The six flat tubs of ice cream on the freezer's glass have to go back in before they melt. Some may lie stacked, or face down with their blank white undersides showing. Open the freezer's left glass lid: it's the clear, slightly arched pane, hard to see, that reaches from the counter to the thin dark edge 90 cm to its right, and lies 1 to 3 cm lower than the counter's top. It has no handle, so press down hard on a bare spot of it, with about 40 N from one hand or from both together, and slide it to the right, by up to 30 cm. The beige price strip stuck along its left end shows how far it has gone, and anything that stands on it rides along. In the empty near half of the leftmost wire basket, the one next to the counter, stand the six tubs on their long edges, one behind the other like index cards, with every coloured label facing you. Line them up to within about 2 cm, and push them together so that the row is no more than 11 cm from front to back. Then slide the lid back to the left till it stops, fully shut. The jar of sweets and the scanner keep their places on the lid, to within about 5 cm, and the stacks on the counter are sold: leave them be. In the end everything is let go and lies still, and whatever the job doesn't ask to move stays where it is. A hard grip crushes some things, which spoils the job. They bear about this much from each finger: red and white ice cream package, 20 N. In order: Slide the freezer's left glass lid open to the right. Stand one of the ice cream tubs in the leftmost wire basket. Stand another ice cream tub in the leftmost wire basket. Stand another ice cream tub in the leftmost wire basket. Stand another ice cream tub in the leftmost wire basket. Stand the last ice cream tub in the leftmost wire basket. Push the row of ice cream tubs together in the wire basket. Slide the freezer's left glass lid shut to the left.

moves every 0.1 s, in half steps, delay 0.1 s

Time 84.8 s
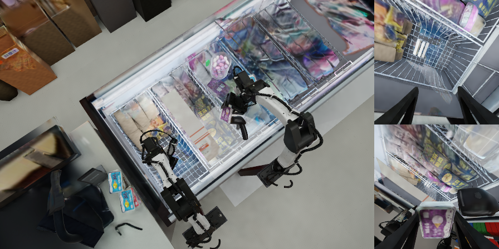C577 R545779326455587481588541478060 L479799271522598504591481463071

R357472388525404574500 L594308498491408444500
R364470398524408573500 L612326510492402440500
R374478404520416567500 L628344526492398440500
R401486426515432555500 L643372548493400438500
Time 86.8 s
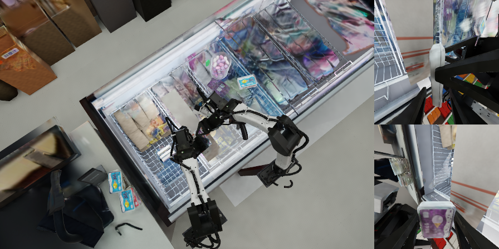C577 R516778300440565454553576538060 L523775290552577537560436548042

L499496502
hold
hold
hold
hold
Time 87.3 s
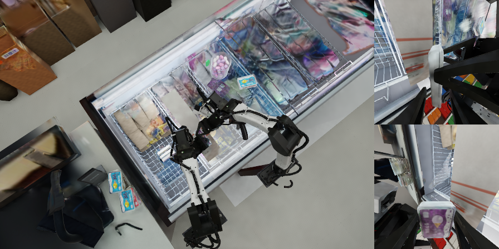C577 R516778300440565454553576538060 L523775290552577537561436547042

hold
hold
hold
R502504501
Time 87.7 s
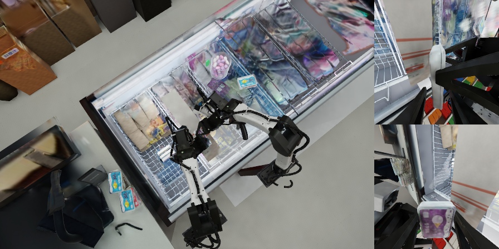C577 R516777301439565455553576539060 L523775290552577537561436547042

R502504501
R502504501
R503504500
R503504500
R503504500
R501504498
R501504498
R503504500
R502504501
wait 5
L500498500500498500477
L500498500500498500477
L500498500500498500489
hold
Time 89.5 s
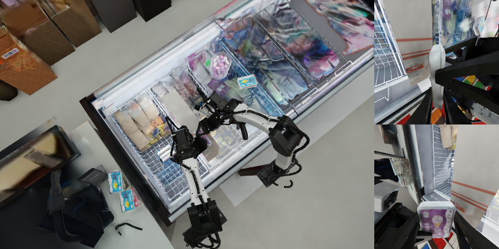C577 R516777301440566455553576539060 L523775290552577538561436547019

L500498500500498500492
L501500498498498499492
hold
hold
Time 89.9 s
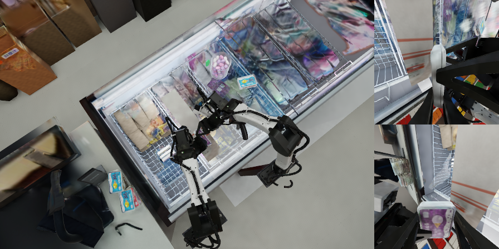C577 R516777301440566455553576539060 L523775290551577537561437547015

R501502498498500499534
R501502498498500499534 L502498501501500498507
R514488508498500499520
R526476518
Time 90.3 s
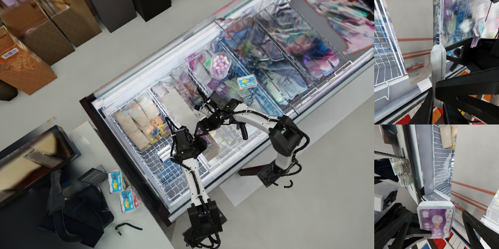C577 R516777301440566455553576539093 L523775290551577538561437548015

R553460542498510493500 L489500494502512504500
R573444566498520490500 L476502488502522510500
R592446589495544481500 L446506475504544521500
R604458601491564470500 L418508468505562529500
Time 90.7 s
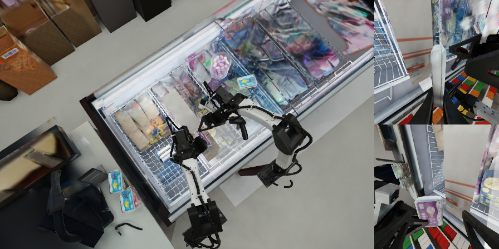C577 R525773311437567461560574531093 L521774288552578535566438541015

R611476604486578460500 L394522456503580541500
R616492605481586454500 L386540437497592549500
R618504605478592451500 L386558422492602552500
R620506606477594448500 L386564419490606554500
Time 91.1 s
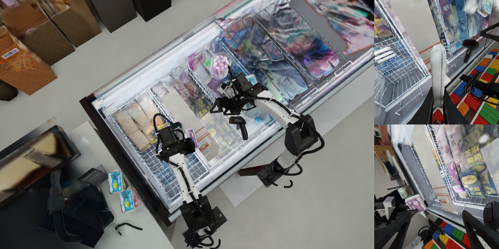C577 R541771329438577483578562497093 L504774286544586525588452508015

R618502612480596451500 L388590426490608554500
R618504615482596449500 L387612433489608555500
R622518613479598450500 L392638447489606552500
R626538611474600449500 L392656459490602551500
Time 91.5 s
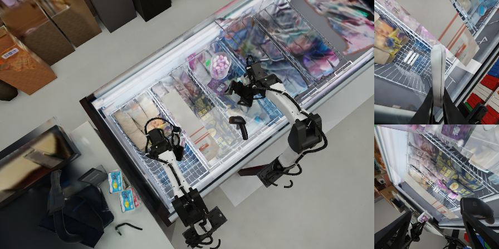C577 R557769348451587505577546456093 L488785279528595510590477464015

R631550605470602448500 L399672466490592548500
R635550603471602446500 L403678471491586547500
R628542592473596450500 L418680475493570538500
R621538579475588452500 L429682477492558532500
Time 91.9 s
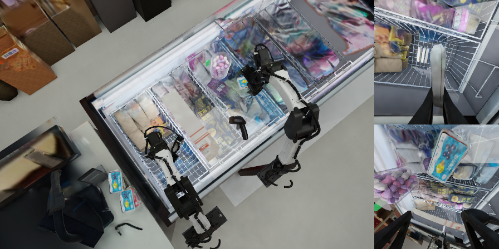C577 R573774369474595515554527420093 L478809275512599501572492431015

R601534550476570460500 L449684474490538522500
R582532525476556466500 L466684473488524516500
R559528496479536475500 L480670471487514510500
R542524485482522481500 L485656468485510506500
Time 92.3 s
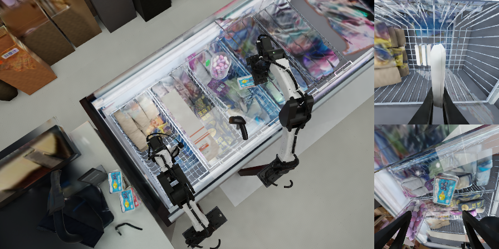C577 R583776379490598515531517406093 L474834274506600499562495421015

R533520481484512485500 L487622469486506504500
R530520485486508486500 L486596473488504506500
R527518488487506487500 L481560482491504508500
R526520487489506488500 L480538484491504508500
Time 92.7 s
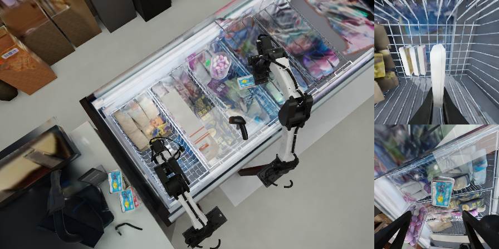C577 R585776378493599513528515405093 L475847272507600497560494421015

R523520488490504490500 L483530479489502507500
R516512490492504494500 L486530473486502504500
R509508492495502496500 L488530470486502504500
R502504497 L488530470485502503500
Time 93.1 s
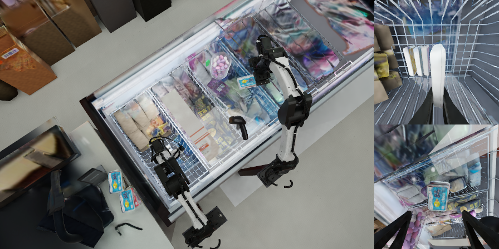C577 R587779376497600509526509404093 L473848274505600499560496420015

L494528469486502502500
L498520473487502500500
L502508481493502499500
L503500490
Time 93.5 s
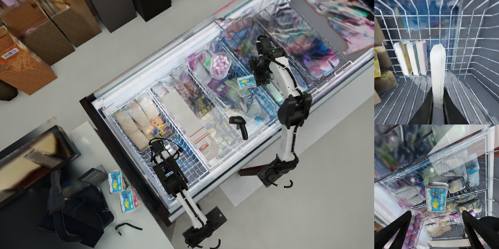C577 R588779376498600508526509404093 L472851271503600494560493420015

L503498493
L505498494
L504498495
L504498498
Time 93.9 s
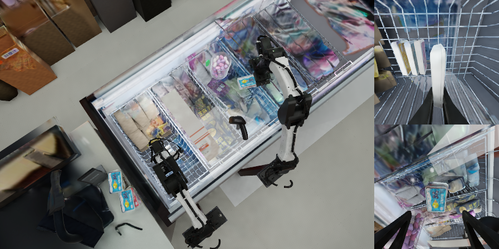C577 R588779376498600508526509404093 L472851270503600493559492420015

hold
hold
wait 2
R499518502497500500493 L502516501
R498536503493500499493 L503534502
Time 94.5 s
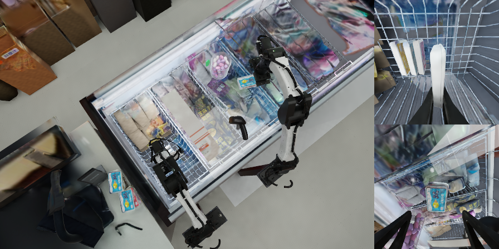C577 R588779376498600508526509404091 L472851270504600493559492420015

R496560505488500498500 L503558505
R496570505487500497500 L502572510
R496556502490500497500 L497560516
R498536503 L495550522509500505500
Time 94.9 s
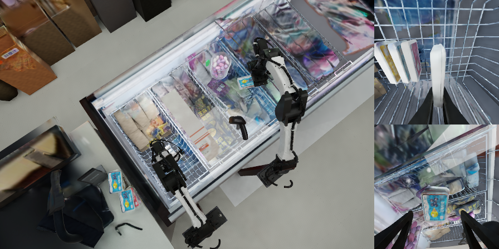C577 R588789376500600500526500403087 L474860267506599489559487420015

R496520505 L490540528511498506500
R495514506502500501500 L491540531511498506500
R497516507 L492536527509498505500
R495522506 L492528527511498506500
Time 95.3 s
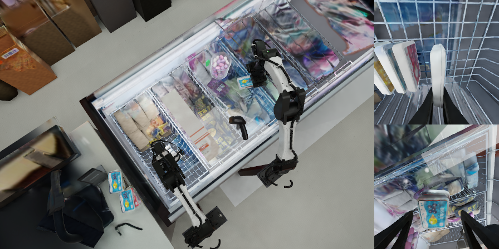C577 R588791376500600499526499403087 L473866268505599490559489420015

R495524506 L490522528512498507500
R495524506 L488518531512498507500
R496522505 L487518533514498508500
R497522500 L485520534514498508500
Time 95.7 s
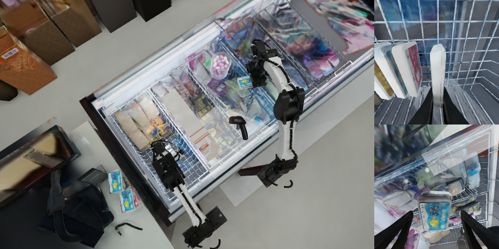C577 R587792377500600501526501403087 L472867270504600492559492420015

R497522498 L487518533514498508500
R498522496 L490516528512498507500
R498522496 L491512524511498506500
R498522496 L494510521509498505500
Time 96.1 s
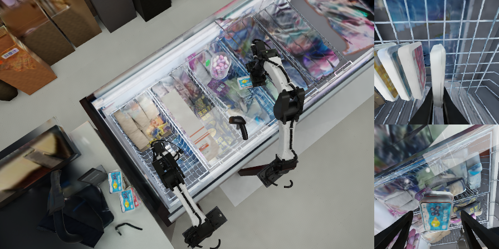C577 R587793378500600501526501403087 L471869271502600495559495420015

R498518496 L495510519507498503500
R497508500 L496510517507498503500
R497502500 L496510517507498503500
L497508516506498502500
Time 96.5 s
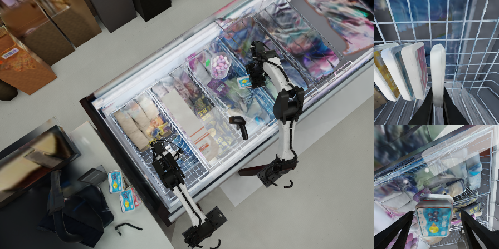C577 R587795377500600500526500403087 L471869272501600496560496420015

L499504514
L500500510
L502500507
L505500504
